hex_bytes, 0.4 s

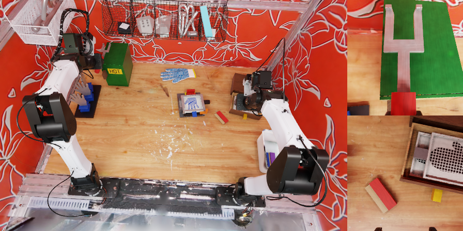R 322 688 466, 3 87 50, 100 -1 -5, 40. L -332 644 668, 14 67 73, 99 -12 -9, 20. Camera 857, 2 86 50, 100 -2 0

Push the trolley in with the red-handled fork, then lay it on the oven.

80080080080080080090D91D7ED9D07F18157ECFFF
